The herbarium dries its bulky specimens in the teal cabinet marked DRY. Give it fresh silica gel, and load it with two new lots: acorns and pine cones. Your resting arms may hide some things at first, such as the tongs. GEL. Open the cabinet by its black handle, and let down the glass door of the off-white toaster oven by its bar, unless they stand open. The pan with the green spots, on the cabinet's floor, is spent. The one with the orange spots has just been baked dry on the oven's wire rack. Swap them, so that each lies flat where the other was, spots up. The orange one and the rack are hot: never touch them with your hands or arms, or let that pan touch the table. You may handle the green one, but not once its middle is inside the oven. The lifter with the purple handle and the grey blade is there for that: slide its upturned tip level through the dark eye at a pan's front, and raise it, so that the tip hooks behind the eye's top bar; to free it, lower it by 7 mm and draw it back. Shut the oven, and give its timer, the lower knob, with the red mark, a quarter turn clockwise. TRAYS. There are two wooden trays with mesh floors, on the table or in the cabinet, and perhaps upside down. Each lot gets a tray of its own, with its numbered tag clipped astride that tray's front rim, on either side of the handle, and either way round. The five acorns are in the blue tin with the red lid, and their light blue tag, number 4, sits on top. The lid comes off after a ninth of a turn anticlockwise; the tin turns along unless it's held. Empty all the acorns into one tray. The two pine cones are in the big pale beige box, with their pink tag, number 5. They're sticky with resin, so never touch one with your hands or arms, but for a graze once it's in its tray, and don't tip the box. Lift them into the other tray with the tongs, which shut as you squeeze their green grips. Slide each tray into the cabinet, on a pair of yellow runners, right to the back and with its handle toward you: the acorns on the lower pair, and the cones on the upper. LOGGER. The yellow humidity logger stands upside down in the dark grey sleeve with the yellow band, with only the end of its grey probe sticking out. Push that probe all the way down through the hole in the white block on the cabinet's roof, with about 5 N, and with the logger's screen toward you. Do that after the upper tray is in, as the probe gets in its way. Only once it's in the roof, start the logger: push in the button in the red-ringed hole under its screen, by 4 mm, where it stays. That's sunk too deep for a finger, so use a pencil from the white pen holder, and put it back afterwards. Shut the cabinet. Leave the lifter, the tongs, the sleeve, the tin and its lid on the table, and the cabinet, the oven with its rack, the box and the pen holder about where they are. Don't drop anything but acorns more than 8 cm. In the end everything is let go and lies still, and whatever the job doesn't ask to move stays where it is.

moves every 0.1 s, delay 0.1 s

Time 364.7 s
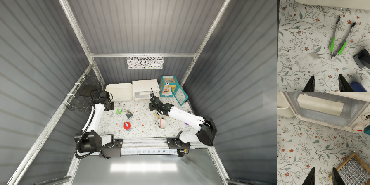C550 R529673356480574564594496534029 L428676350494594534599501513036

R479502484495502497500
R477503482495502496500
R469503477494500496500
R476503482495500496500
R479503483495501496500
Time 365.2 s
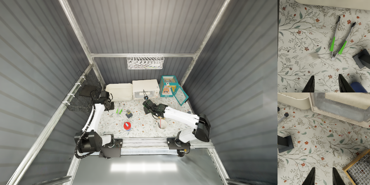C550 R517673348477579558592497540029 L428676350494594534599501513036

R477503482495501496500
R469503476494499496500
R476504481495500496500
R478505481495500495500
R476506480494500495500
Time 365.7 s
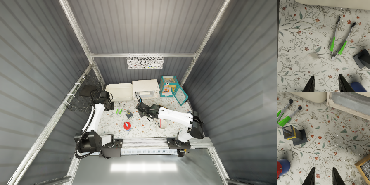C550 R508672341477582552590498543029 L428676350494594534599501513036

R468505474494498495500
R476506479495499496500
R477507478494499495500
R476507477493499495500
R467506473493498495500
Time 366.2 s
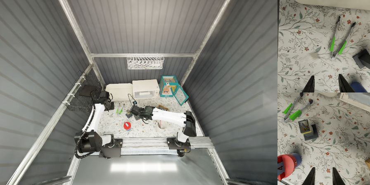C550 R495672333477586546588498547029 L428676350494594534599501513036

R476508476494498495500
R478509476493498495500
R477510476493498494500
R470508473493498495500
R477510475494498494500
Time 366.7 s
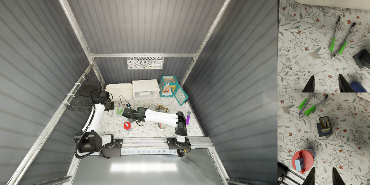C550 R484671325476589539586500551029 L428676350494594534599501513036

R483511478494498494500
R488511482495499493500
R487510484495499494500
R489511484496499494500
R492512485496499494500
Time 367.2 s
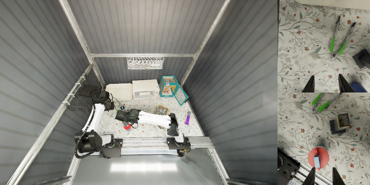C550 R475671319476591533584502555029 L428676350494594534599501513036

R495511488497500494500
R495511489497500495500
R495511490497500495500
R495511489498500495500
R494511489498500495500
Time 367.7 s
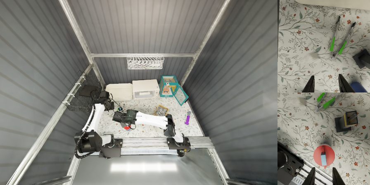C550 R472671316477592530583503556029 L428675350494594534599501513036

R497512491498500495500
R499512493499500495500
R501512495499501495500
R501511496499501496500
R500511496499501496500
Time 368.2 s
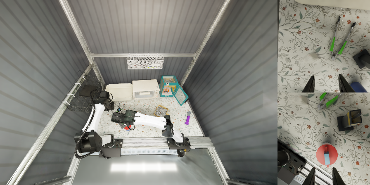C550 R471671314477593529582502557029 L428675350494594534599501513036

R500511496499500496500
R500510496500500497500
R501507497
R501502499
R501502501
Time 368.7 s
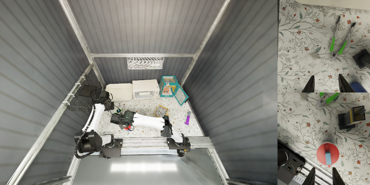C550 R470674313480594528582501557029 L428675350494594534599501513036

R502502502
R502501502
R501500502
R499497502
R499497502
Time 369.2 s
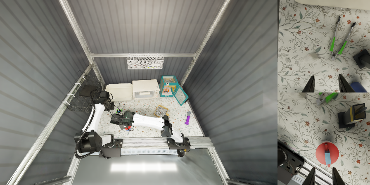C550 R471675313481594528582500557029 L428675350494594534599501513036

R499497502
R499497502
R499497502
R502507504501496501500
R504516505501493501500
R506523504500491501500
R500514504500491504500
R494503503500492507500
R491499500500494508500
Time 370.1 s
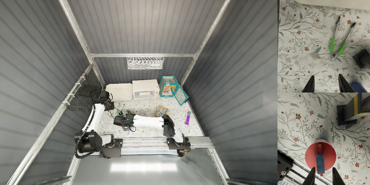C550 R474687314484595528578495562029 L428675350494594534599501513036

R492499498499495507500
R494500498499496505500
R495500498498497505500
R497497498498498504500
R498498498498498504500
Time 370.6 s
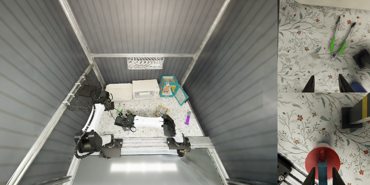C550 R473690314481594528577497564029 L428675350494594534599501513036

R498497498498498503500
R499499498498498503500
R499497498498498503500
R499497498498498503500
R499493498498498503500
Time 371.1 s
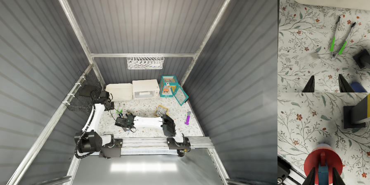C550 R473693314480594528577497564029 L428675350494594534599501513036

R499492498498498503500
R500492498498498502500
R500492498498498502500
R500492498
R501494498
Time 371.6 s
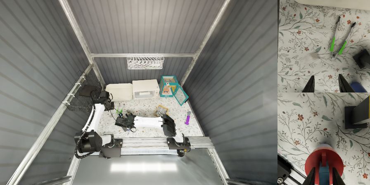C550 R472692314479594527576499565029 L428675350494594534599501513036

R501497499
hold
hold
hold
hold
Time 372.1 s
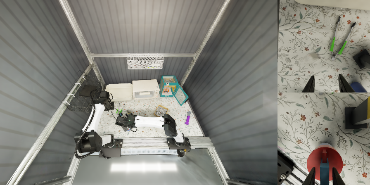C550 R472691314477594526576501565029 L428675350494594534599501513036

hold
hold
hold
hold
R500501500500500500472
R500501500500500500472
R500501500500500500489
R500501500500500500489
R500501500500500500489
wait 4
R500492499
R500482499
R500469499
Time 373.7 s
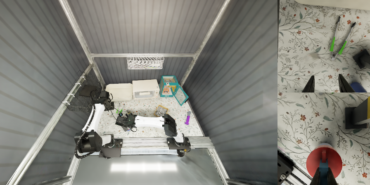C550 R473690314478594526576500565012 L428675350494594534599501513036

R500458499
R514464505501505500490
R531478511500509497490
R542487514500512496490
R546488519500515498490
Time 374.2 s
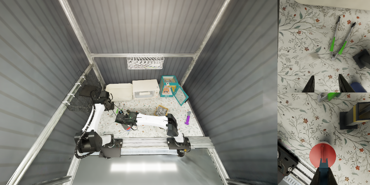C550 R476681315478594526578501563012 L428675350494594534599501513036

R545488520501516500490
R545490520502517501490
R531491516503514501490
R529491516503514502490
R530492517503514502490
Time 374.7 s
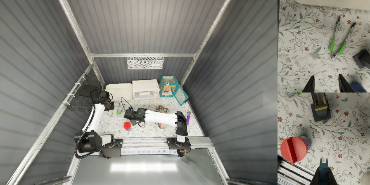C550 R493679322485595529588500547012 L428675350494594534599501513036

R540494519502516501490
R530491517503513502490
R529491518503514502490
R531494517503514502490
R539496519503516501490
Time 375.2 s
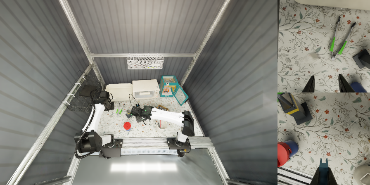C550 R507679326490595530594500533012 L428675350494594534599501513036

R531494517503513501490
R530493517504513501490
R532496517503513501490
R540499518503515500490
R532497516503513500490
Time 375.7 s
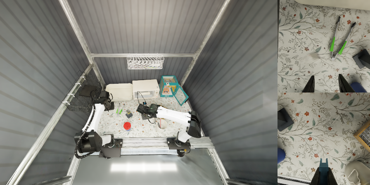C550 R521680332495595531599500517012 L428675350494594534599501513036

R530497516503513500490
R532499517503513500490
R540501518502515499490
R532498516503512500490
R530498515503512500490
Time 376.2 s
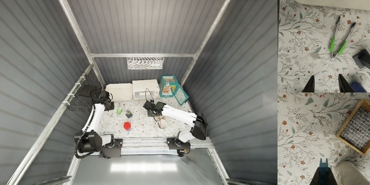C550 R536681338501595532600499499012 L428675350494594534599501513036

R532501515503512500490
R539504517502514500490
R530501515502511500490
R528501515503510500490
R529502515503510500490
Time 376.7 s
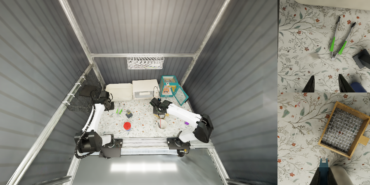C550 R547684342505595532599500485012 L428675350494594534599501513036

R537505517502512499490
R529502514502510499490
R527503514502509499490
R529504515502509500490
R537506517502511499490
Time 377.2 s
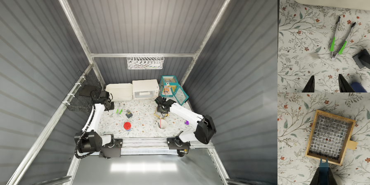C550 R561687347511594531595499468012 L428675350494594534599501513036

R529503514502509500490
R526503514502508500490
R528503516502508500490
R533505517501510500490
R527505514500508500490
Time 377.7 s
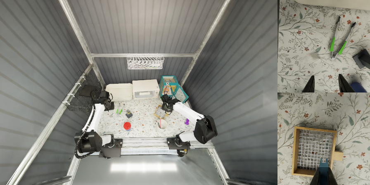C550 R575690353516594530588500453012 L428675350494594534599501513036

R518511511500505500490
R513516508499503500490
R511518507499503500490
R510515508499503500490
R505509507
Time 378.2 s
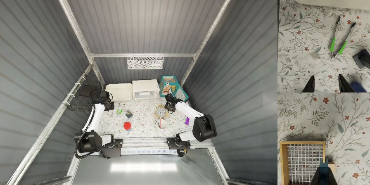C550 R582694355519594529584500446012 L428675350494594534599501513036

R501509505
R499510503
R499512502
R499513502
R499512502
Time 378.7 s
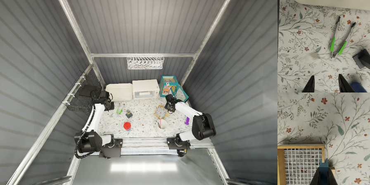C550 R583697356519594529584500445012 L428675350494594534599501513036

R499512502
R499509503
R499506503
R499503502
R499503501
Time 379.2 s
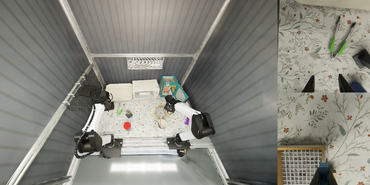C550 R583700357519594530584501445012 L428675350494594534599501513036

R499503501
R499502501
R499501501
hold
R500498501
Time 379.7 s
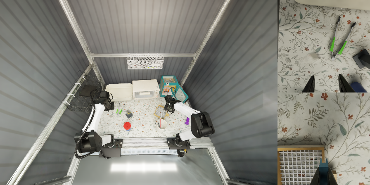C550 R582701357519594528584500446012 L428675350494594534599501513036

R500498501
R500498501
R500498501
R500498501
R500498501
R500501501
R500505501499500501490
R500506501
R500509502
R499509502499500501490
R499509502
R499507501
R500505500
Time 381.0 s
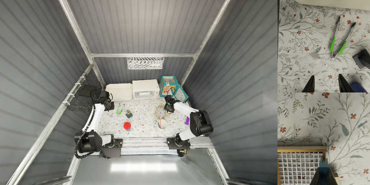C550 R582703357518595527584500446012 L428675350494594534599501513036

R500504500
R500504499
R501504499
R501504498
R501504498
R501504497
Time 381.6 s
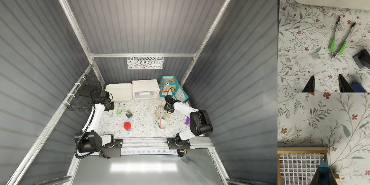C550 R582703358517595528584500446012 L428675350494594534599501513036

R501503497
R501502498
R500501499
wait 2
R500504499
R500508499
R500510500
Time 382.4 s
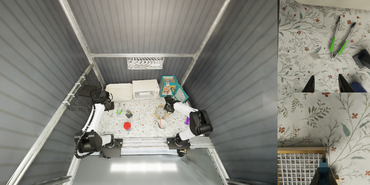C550 R582705357518595527584500446012 L428675350494594534599501513036

R500509501
R499507502
R499506502
R499507502
R499506502
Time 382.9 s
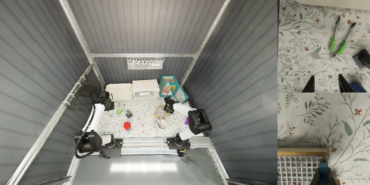C550 R582708357518595526584499446012 L428675350494594534599501513036

R499504502
R499502502
R500502502
R500502501
R500502501
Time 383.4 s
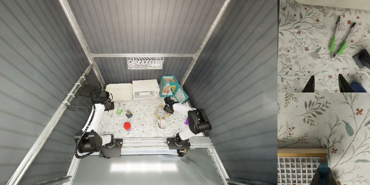C550 R582709357518595526584500446012 L428675350494594534599501513036

R500502501
R500502501
R500502501
R500502501
R500502501
R500502501
R500502501
R500502501
R500502501500500500518
R500502501500500500518
R500502501500500500515
hold
R500497501
R500497500
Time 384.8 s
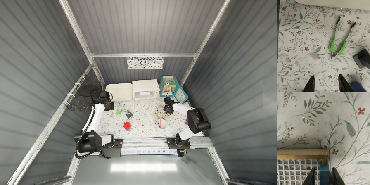C550 R582710357518595526584500446029 L428675350494594534599501513036

R500490500 L511501490500497500500
R500482500 L522503480500493500500
R499474501 L532505471499489500500
R499474503 L524506474498489500500
R499472502 L519507473497485500500
R499473499 L519509470496483501500
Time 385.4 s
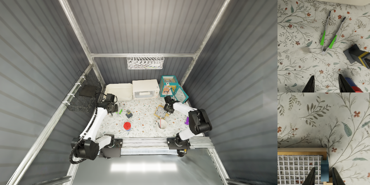C550 R582706357518595526584499446029 L438675344495593536599499517036

R500469499 L525509465497483501500
R499473500 L517508471497485501500
R499482499 L513508471497482502500
R500490498 L514508469497481503500
R500492498 L522509464497481503500
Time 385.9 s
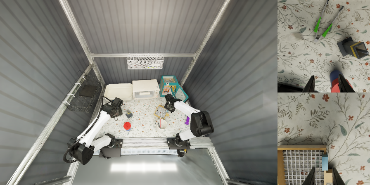C550 R582699357518595526584499446029 L449676334492594534596497529036

R499492500 L512508471498483503500
R499492501 L509508472498481504500
R499492502 L511509471498480505500
R499493503 L517510467497481506500
R499496502 L511507474498483505500
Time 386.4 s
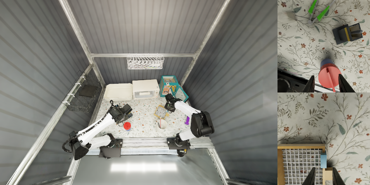C550 R582698357518595526584499446029 L461678323489594531591497541036

L506502480500483505500
L505498483501485504500
L505498484501487504500
L504499486501489505500
L501499488501490505500
